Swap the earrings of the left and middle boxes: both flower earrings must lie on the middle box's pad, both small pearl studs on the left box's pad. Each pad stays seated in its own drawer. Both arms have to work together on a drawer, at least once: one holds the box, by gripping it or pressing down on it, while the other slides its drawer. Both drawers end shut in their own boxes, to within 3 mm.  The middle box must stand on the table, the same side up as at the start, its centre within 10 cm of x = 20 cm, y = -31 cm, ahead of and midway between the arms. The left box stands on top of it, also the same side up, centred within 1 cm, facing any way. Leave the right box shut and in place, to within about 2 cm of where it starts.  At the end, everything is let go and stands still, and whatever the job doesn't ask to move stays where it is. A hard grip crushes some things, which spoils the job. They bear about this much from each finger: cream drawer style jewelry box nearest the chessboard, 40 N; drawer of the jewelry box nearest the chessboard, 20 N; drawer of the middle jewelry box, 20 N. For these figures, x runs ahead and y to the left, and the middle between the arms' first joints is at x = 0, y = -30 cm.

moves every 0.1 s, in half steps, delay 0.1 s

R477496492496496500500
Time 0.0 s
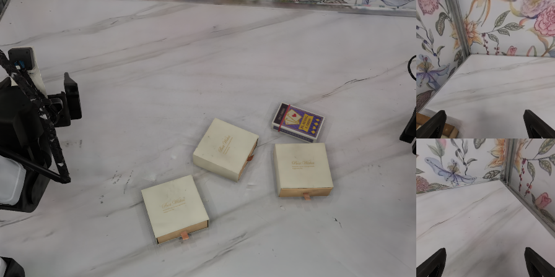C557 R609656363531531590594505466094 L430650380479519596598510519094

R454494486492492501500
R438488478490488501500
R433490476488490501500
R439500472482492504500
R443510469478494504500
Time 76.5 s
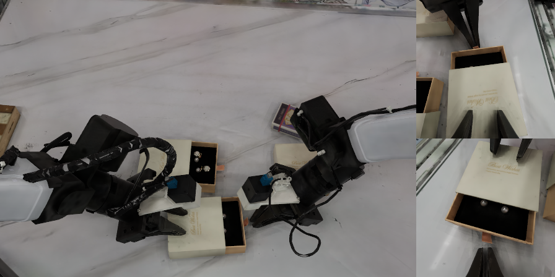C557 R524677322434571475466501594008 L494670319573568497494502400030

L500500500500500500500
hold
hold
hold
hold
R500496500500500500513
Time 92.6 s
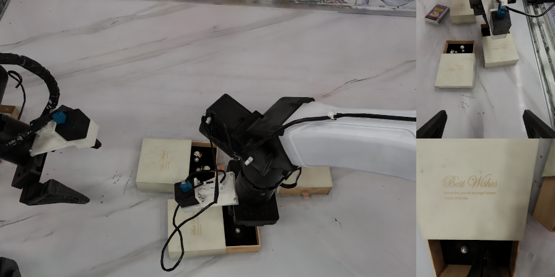C557 R518671323487599497492502600007 L461649331574567497494503400092

R484410540502502504500
R481436558500504502500
R482464568
R485490574496504496500
R483498572496504496500
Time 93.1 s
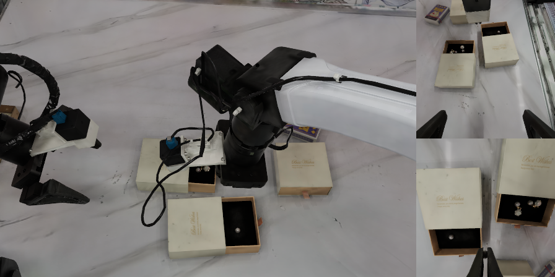C557 R512660336484599500496499600007 L461649331574567497494503400092

R479494570
R478492568498502500500
R482494560498502500500
R487496551
R490498541496502500500
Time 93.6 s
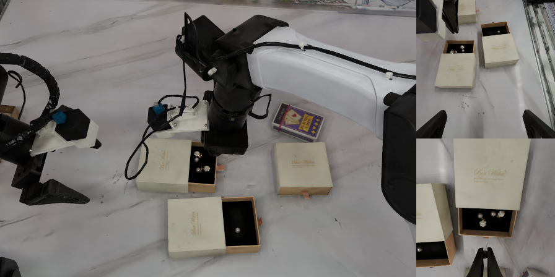C557 R507661350484599501500499600007 L461649331574567497494503400092

R496496522
R499502512
R501508506
R497512508
R497510508
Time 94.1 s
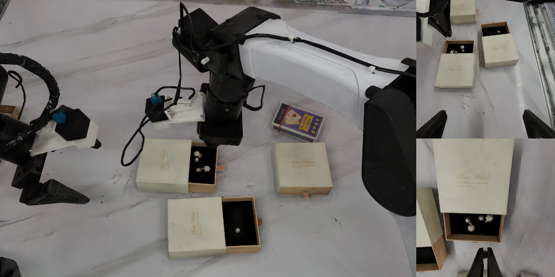C557 R506663352486599500501501600007 L461649331574567497494503400092

R497510508
R497510508
R497514506
R498520504
R500518504
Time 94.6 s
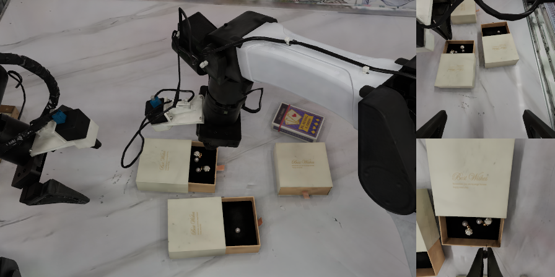C557 R506665353485599500501500600007 L461649331574567497494503400092

R498512504
R498508504
R500506504
R500506502
R500504502
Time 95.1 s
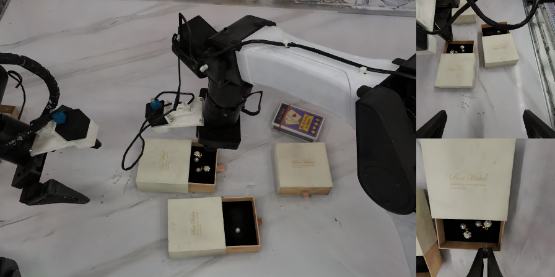C557 R506666353485599500501500600007 L461649331574567497494503400092

R500504502
R500504502
R500504502
R500504502
hold
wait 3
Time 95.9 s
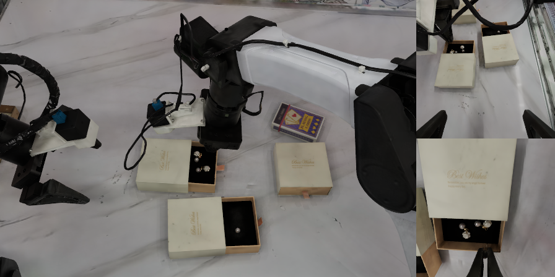C557 R506667353485599499500501600007 L461649331574567497494503400092

hold
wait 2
R496508502
R494516501502498500500
R492526501
R492532497
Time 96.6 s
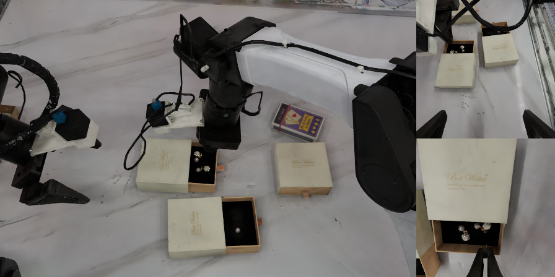C557 R505668354484599500500500600007 L461649331574567497494503400092

R493530495
R495526494
R498518496
R500514496
R500512496500498498514
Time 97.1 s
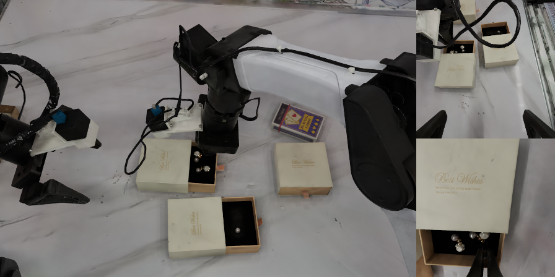C557 R505672354484599500500500600007 L461649331574567497494503400092

R502510496500498498513
R501508494498498498508
R501506494
R499506492
R499506492
R499474492
R499442492
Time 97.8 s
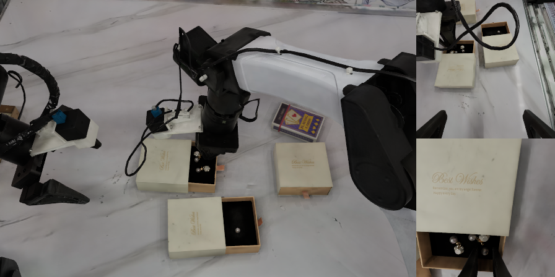C557 R505673354484599499499501600019 L461649331574567497494503400092

R499432494
R499432494
R500448476500494498500
R497456464500490498500
R489460453504482502500
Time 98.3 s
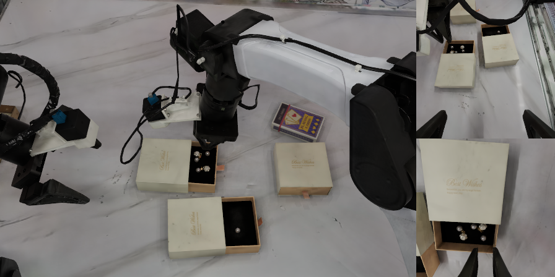C557 R505665354485599498498502600019 L461649331574567497494503400092

R483458447507478505500
R483458451509478507500
R485470469507486505500
R488484483506492503500
R493496489
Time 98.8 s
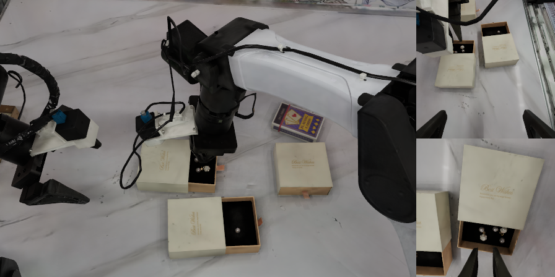C557 R502664347484599497488501599019 L461649331574567497494503400092

R495494490
R495494490502498502500
R495494494
R495500494502498500500
R497506492
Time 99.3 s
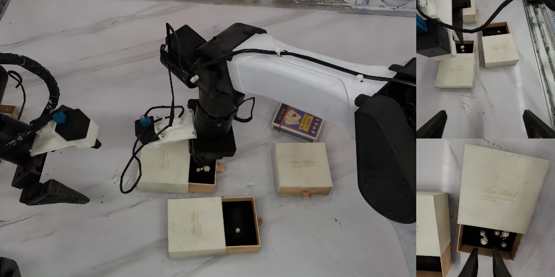C557 R502666347484599497488501599019 L461649331574567497494503400092

R497506492
R499506490
R499504490
R499502492
R497498492
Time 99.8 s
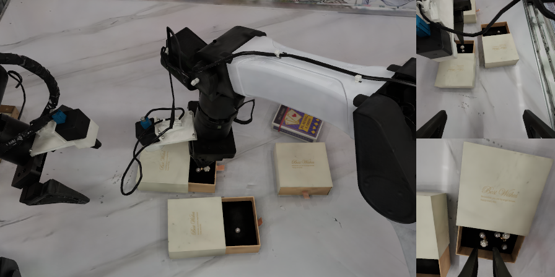C557 R502667347484599497488501599019 L461649331574567497494503400092

R499498492
R499498492
R499498492
R499498492
R499498492
R499498492
R499498494
R500494498
R500494500
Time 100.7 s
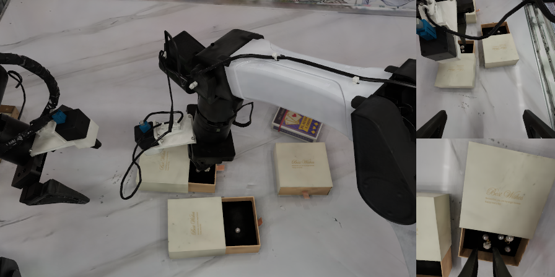C557 R502667346485599497487501599019 L461649331574567497494503400092

R500494502
R496502500500500504500
R492510497501500508500
R492516497501500508500
R492514499501500506500
R488506505503500508500
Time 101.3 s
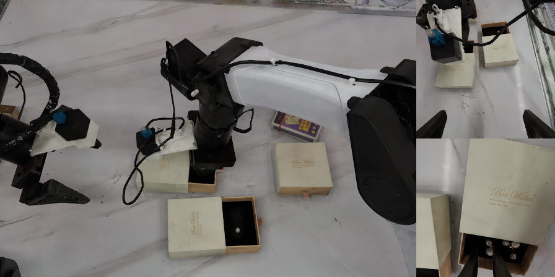C557 R502671345484599496487502599019 L461649331574567497494503400092

R488506505503500506500
R494508501
R494510501
R496514500
R496512500
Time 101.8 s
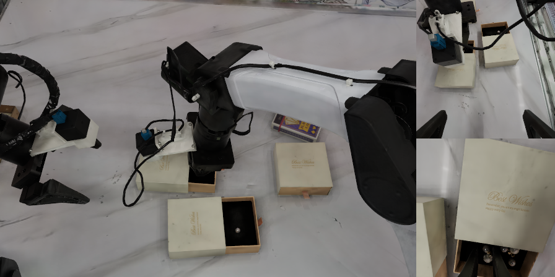C557 R501672346482598497487500599019 L461649331574567497494503400092

R498510498
R498508498
R498508498
R498506498
R498506498
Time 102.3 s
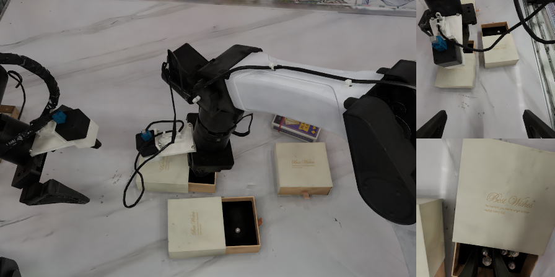C557 R501673345481598497487500599019 L461649331574567497494503400092

R498506496
R498506496
R498506498
R498506498
R498506496
R498506496
R498506496
R498506496
R498506498
R500506498
R500506498
R500504498
R500504498
R500504498
R500504498
R500504498
R500504498
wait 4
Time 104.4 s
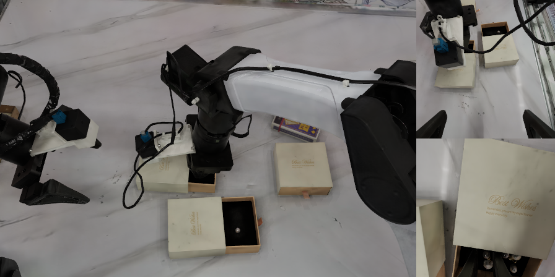C557 R501673345481598497487501599019 L461649331574567497494503400092

hold
R502500500500502500495
R500500500500502500495
R500500500500502500495
R500500502500502500495
R500500502500500500495
R500498502500500500495
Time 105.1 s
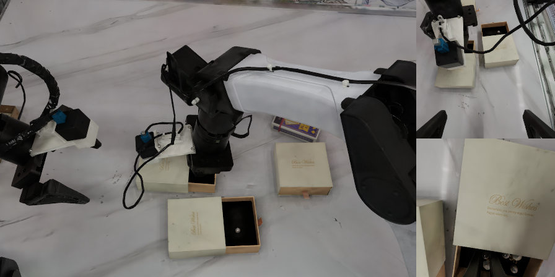C557 R501674345482598497487501599010 L461649331574567497494503400092

R500498502500502500495
R500498502500502500495
R500498502500502500495
R500498502500500500495
R500468502500500500508
R500436502
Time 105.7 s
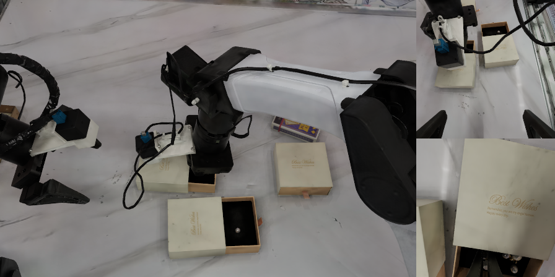C557 R501674345482598497487501599007 L461649331574567497494503400092

R507410493
R513394485
R536416456
R548430437504502500500
R552448433
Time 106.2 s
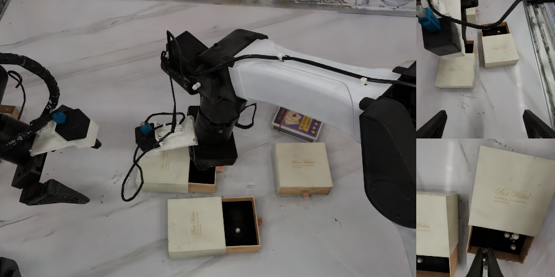C557 R505664340483598495486503599008 L461649331574567497494503400092

R550464435506502501500
R545474447508502501500
R542478456510504501500
R533476467512504503500
R517476488513504505500
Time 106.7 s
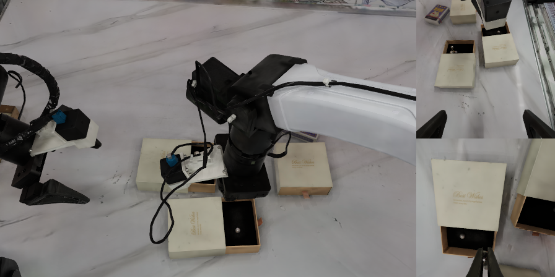C557 R515662325486599492486506599008 L461649331574567497494503400092

R510486499513504505500
R507498505510504503500
R510504501510502501500
R507496505510502503500
R501492510510502503500
